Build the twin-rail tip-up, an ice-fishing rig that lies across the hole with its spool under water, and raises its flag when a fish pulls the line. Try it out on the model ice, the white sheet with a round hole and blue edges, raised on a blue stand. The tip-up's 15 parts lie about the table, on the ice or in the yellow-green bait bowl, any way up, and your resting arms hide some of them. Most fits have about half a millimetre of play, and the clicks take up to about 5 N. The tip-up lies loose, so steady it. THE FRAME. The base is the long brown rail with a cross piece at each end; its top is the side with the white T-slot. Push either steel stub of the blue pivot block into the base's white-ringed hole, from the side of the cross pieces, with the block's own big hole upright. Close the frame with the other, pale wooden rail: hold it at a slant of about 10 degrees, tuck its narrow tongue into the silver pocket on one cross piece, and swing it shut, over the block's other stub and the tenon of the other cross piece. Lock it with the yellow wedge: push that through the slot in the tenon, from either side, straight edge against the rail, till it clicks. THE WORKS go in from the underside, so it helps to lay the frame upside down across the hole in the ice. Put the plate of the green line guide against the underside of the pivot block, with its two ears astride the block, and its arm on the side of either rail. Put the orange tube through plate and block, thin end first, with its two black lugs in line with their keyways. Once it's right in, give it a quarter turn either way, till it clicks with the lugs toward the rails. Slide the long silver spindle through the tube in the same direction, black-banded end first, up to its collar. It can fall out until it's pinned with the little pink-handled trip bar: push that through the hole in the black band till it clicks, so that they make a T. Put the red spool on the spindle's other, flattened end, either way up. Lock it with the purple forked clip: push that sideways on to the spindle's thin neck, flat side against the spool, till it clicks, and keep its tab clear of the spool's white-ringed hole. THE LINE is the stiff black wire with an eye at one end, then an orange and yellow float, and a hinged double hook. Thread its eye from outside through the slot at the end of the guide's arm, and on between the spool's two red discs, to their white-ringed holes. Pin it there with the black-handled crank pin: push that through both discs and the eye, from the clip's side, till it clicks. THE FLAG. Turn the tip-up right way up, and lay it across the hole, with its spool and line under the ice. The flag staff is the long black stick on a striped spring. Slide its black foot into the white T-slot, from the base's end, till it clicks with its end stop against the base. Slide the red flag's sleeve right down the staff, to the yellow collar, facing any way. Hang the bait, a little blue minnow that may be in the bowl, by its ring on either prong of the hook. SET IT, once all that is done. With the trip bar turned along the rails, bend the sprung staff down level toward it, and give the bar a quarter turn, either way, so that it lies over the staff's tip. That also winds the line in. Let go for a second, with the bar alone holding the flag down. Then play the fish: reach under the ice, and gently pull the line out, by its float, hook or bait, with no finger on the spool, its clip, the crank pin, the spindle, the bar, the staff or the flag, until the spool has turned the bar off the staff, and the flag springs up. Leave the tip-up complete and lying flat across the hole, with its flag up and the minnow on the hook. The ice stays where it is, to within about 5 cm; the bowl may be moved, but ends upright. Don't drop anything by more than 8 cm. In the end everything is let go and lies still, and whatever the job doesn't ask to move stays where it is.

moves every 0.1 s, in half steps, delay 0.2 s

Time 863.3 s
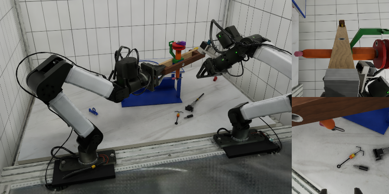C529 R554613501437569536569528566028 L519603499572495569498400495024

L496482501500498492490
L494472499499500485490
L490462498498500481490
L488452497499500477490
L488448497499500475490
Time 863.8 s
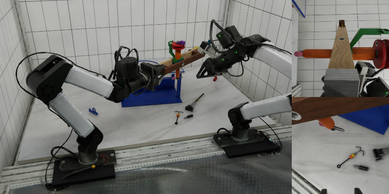C529 R554613501437569536569528566028 L518602498572494570495400496024

L488448497497500475490
L488452497497500475490
L486454497497500475490
L482452500497498477490
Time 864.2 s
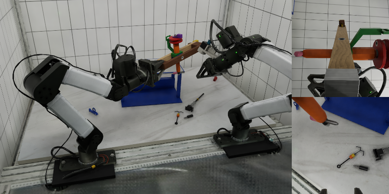C529 R554613501437569536569528566028 L517596498571488569485401497024

L475448503495494476490
R498508502498504498500 L467452511497488487490
R494516501498510498500 L461462518497482497490
R490530506497518493500 L464486525495480511490
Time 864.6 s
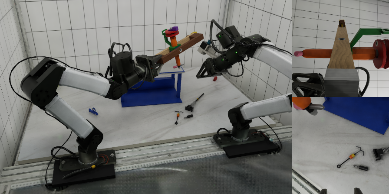C529 R554613501437569536569528566028 L515589497569480570474403498024

R491544514496528491500 L470510526493480521490
R491562523493542486500 L482530525493482529490
R490572528494552482500 L489540520496484534490
R487576532496560483500 L494542517498486536490
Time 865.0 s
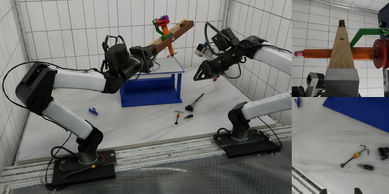C529 R551615498439571536571529565028 L509581500561477576472404494024

R488576536500566484500 L492536517502486537490
R491572539503568486500 L491528514504486536490
R492568537505568487500 L491522514505486534490
R492566535507566487500 L491520514505486534490
